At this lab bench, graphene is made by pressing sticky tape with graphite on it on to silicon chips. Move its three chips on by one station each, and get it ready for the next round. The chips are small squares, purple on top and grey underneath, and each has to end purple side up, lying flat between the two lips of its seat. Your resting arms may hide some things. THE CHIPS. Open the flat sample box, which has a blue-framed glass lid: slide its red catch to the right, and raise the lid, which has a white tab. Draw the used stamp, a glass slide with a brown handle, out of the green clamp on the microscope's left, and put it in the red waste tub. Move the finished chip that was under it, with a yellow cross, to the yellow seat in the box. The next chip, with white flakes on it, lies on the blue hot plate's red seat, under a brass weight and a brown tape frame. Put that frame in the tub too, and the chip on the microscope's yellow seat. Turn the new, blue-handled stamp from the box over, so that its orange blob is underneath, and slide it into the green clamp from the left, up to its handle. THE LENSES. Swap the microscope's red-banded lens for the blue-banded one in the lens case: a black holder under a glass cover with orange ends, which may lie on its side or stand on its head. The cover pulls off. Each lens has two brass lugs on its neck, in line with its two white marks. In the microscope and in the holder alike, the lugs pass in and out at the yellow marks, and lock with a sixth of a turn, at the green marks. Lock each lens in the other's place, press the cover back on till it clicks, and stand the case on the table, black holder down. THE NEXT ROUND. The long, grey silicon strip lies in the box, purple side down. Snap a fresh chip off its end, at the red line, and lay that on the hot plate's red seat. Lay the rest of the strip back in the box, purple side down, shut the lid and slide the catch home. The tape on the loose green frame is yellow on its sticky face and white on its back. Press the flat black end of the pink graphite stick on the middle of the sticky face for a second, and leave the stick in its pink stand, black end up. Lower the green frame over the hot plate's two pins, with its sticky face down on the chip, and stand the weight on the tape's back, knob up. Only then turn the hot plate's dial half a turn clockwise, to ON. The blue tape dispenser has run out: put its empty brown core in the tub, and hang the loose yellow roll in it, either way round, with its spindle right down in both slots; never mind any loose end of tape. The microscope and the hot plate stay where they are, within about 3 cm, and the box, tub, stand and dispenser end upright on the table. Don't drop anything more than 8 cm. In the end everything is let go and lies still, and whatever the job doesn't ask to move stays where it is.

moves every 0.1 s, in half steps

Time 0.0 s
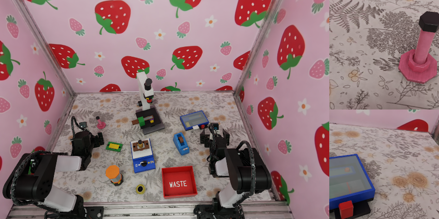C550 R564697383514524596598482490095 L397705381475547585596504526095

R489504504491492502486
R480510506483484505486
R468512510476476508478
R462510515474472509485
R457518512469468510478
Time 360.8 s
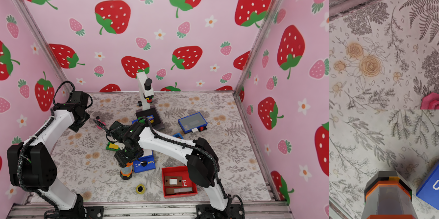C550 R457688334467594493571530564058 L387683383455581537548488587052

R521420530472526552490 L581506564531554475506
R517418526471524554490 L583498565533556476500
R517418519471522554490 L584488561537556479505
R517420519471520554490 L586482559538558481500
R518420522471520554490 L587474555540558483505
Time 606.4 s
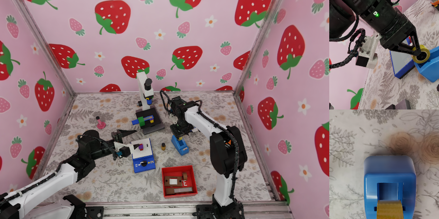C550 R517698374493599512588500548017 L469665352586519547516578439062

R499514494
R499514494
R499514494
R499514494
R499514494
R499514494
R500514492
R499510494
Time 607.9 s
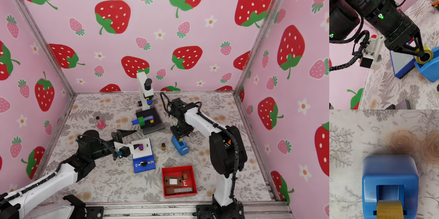C550 R518701374494599511588500547017 L469665352586519547516578439062

R498520502
R499520504
R500520502
R498518502
R498518502
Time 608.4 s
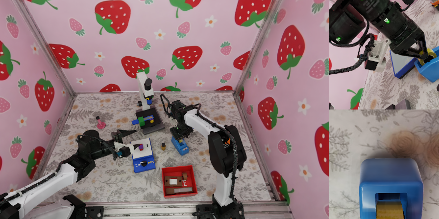C550 R518704374494599511588500547017 L469665352586519547516578439062

R498518502
R500518502
R498514502
R498508502
R498504502
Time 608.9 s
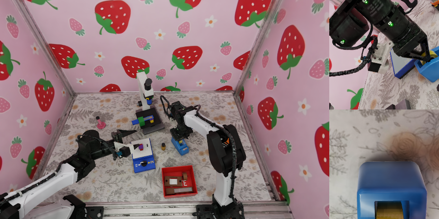C550 R518706374494599511588500547017 L469665352586519547516578439062

R500504502
R498504500
R498504500
R498504500
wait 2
R500502502500500500521 L478500520500492500505
R500502502500500500521 L456502540500484498505
R500502500500500500516 L438502555503478496500
L435502553503480494505
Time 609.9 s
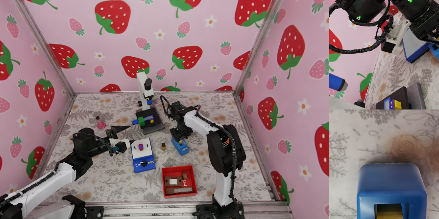C550 R517707374493599512588500547037 L461665359580518557524578442068

L438502549503482494505
L438502545503484493500
R500490498 L438500539503486493505
R500480498 L434500536503486493505
R500470498 L432498534505486493500
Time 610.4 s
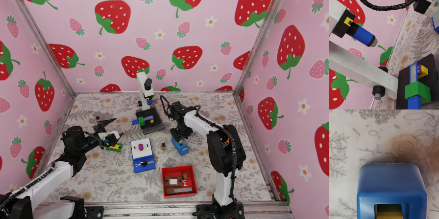C550 R518706374494599512588500547038 L445666369570514570535578449076

R500456500 L432500528505486495506
R500444502 L430502525505486495506
R500440500 L428500523505484495500
R498432498 L427502519505484495500
R495424495 L426502514503484494500
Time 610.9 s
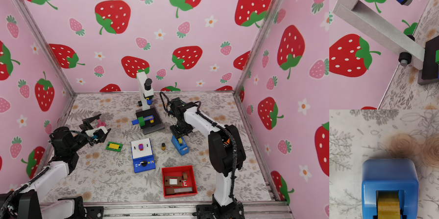C550 R517700375494599511588500547038 L427666374558510581545579458081

R493416493 L426502512503486494500
R468430486505490505512 L425502508505486495500
R446448475506480509512 L424506504505486495500
R428460470508472512506 L426506502505484497500
R415462474510468514511 L427502498505484497500
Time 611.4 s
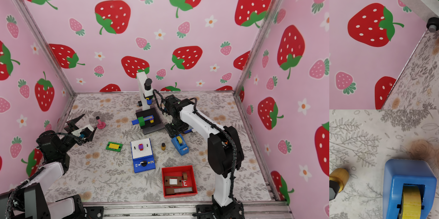C550 R510694372492599512583500556052 L409667376544507589552579469081

R408462478511468516511 L426502494505484497500
R401464483514468521506 L422504491505484497500
R396466488514468523510 L452506493502492498500
R396470490514466523510 L484504497
R394472490514466523505 L506502499500506498500
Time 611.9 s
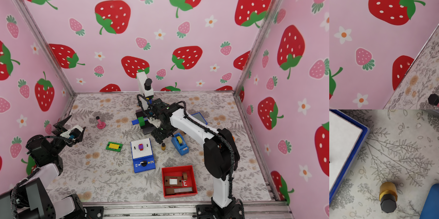C550 R493692368482597515570502571069 L396666375534504594555580477081

R392482491512466523500 L510504500500506498500
R390490491510464522500 L510506502498506498500
R393492494510466520500 L508508502498504498500
R393496498512466521500 L508508502496504497500
R393498498512466523500 L508508502496504497500
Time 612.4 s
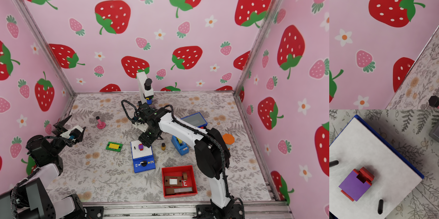C550 R476694365472595515554503584070 L396666374535503594554581477081

R390500499512466523500 L506508503497504495500
R392506502510466522500 L506508503497504495500
R391510506510466522500 L508508502496504497500
R395512504510468522500 L507508503
R418502505508476520500 L508508502
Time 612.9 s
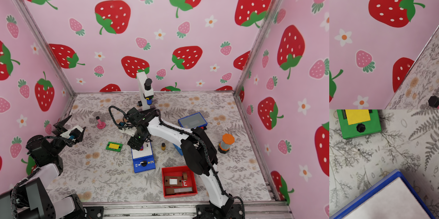C550 R461701365464592513538502592070 L396666374535503594555580477081

R426496502509478518500 L506508501
R432490503507480518500 L506508503
R434490506507480518500 L506508503
R441494501505482515500 L508508502
R449494498504484513500 L508508502
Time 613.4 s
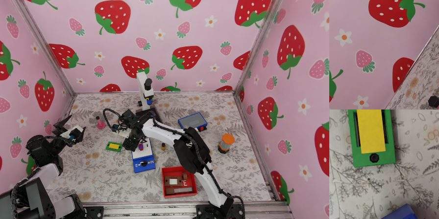C550 R451705366459590512528501596070 L396666374535503594555581477081

R454490497504486513500 L508506502
R453486499504488513500 L506508501
R456486498504488513500 L506508503
R457488500504488513500 L508508502
R460490498502488513500 L508508502
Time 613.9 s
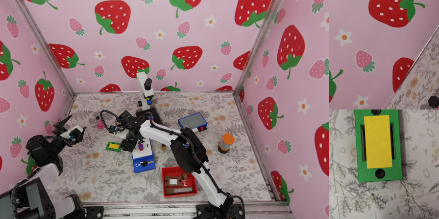C550 R448706366457589511524500597070 L396666374535503594555580477081

R464486497502490513500 L506506503
R468482498502492513500 L506508503
R472480497500494510500 L508508502
R474480495500494510500 L508506502
R474482495500494510500 L508508502
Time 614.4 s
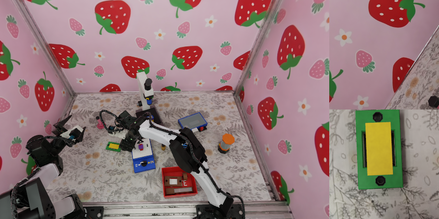C550 R446707366455589511523499597070 L396666374535503594555580477081

R477484494500494508500 L506508503
R477484494500494508500 L506508503
R477484494500494508500 L506508501
R478484496500494508500 L508508502
R478484496500496508500 L508508502
R482486499498496508500 L507506503
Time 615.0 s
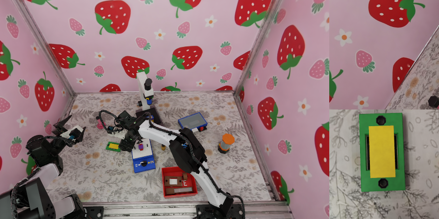C550 R445706366455588511522499598070 L396666374535503594555580477081

R484488499498496508500 L506508503
R484488499498496508500 L506508503
R486488499499498506500 L506508501
R486488499501498506500 L508508502
R486488499501498506500 L507506503
R488490500501498506500 L507508503
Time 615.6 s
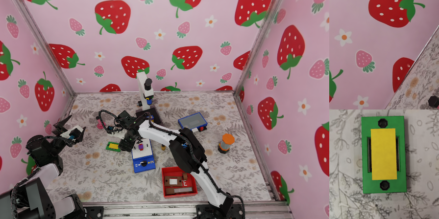C550 R445706366454588510521500598070 L396666374535503594555580477081

R488490500 L506506503
R488490500 L506506503
R488490498 L506508503
R488490498 L506508503
R488490498 L506508503
R488492498 L506508503
R490492498 L506508501
R490492498 L508508502
R492492498 L508506502
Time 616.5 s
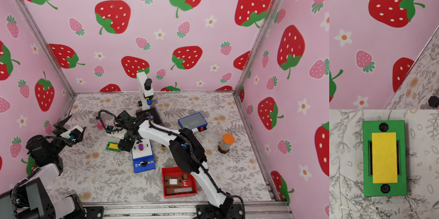C550 R444705366453587510521500598070 L396666374535503594555580477081

R494492499 L507506503
R494492499 L506506503
R494492499 L506508503
R494494499 L506506503
R480516500 L506506501
R469534502500498502500 L506508503
R469536502 L507506503
R473540503 L507508503
R478530506 L506508503
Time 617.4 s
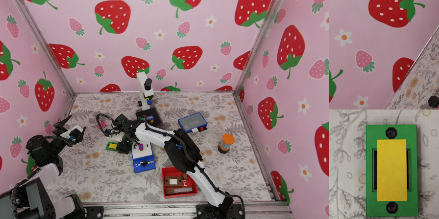C550 R440712365453588509519500598070 L396666374535503594555580477081

R476522510 L506508503
R480512508 L506508503
R485512505 L506506501
R485512505 L506508503
R485514505 L508508502
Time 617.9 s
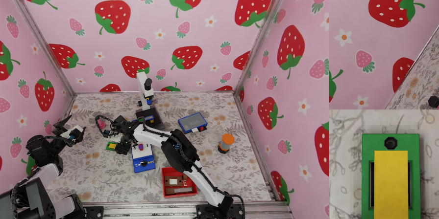C550 R437716366452587509518500598070 L396666374535503594555580477081

R487514506 L507506503
R489516504 L506506503
R487514504 L506508503
R489512504 L506508503
R491506504 L508508502
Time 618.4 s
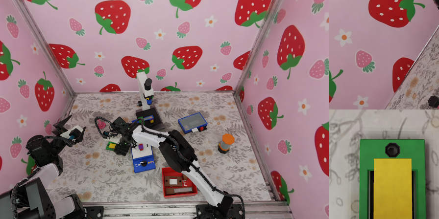C550 R436718366452587509518500598070 L396666374535503594555580477081

R495502505 L506508503
R495500505 L506506503
R495500503 L506506503
R497502504 L506508503
R497502504 L507508503
R497502504 L508508502
R497502504 L506506503
R497502504 L506506503
R497502504 L506506503
R498502502 L506508503
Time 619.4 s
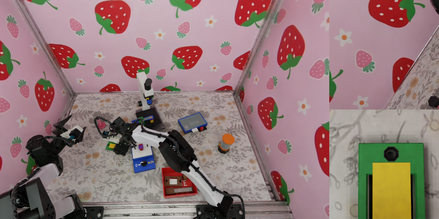C550 R435718367452587509519500598070 L396666374535503594555580477081

R500502502 L506508503
L506508503
L507508503
L507508503
L506506501
L504506501
L504506501
L504506501
L506506503
L506506503
L506506503
L504506503
L504506503
L504504501
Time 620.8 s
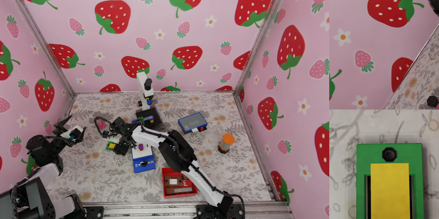C550 R435719367452587510520500598070 L397667374535504594555580476081

L504504501
L504504501
L504504501
L504504501
R500500500498500500460 L504504501
R500500500500500500460 L504504501
R500500500500500500460 L502502500
R502500498498500500460 L502502502
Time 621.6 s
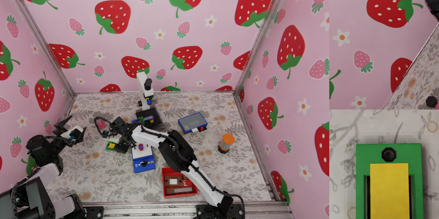C550 R435719367452587510520500598045 L397667374536504593555580476081

R502500498498500500460
R502500498498500500460
hold
hold
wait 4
R502474498
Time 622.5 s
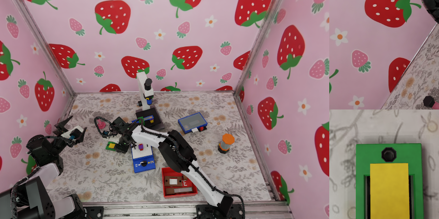C550 R435719367452587510520500598046 L397668375536504593555579475081

R502448498
R500424498
R500410498
R505404497
R509400494
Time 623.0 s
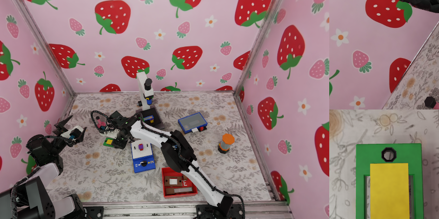C550 R434707368452587510520500598046 L397667375536504593555580475081

R510398492
R512398490
R512426490
R514464490
R516500489495500493490
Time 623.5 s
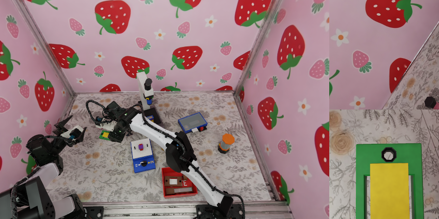C550 R434692368450586511520499598046 L397667375536504593555580475081

R512506490495500495490
R507502495
R505500497
R503500496
R503500496
R503500496
R503500496
R503500496
R503500496
R503500496
R503500496
R503500496
hold
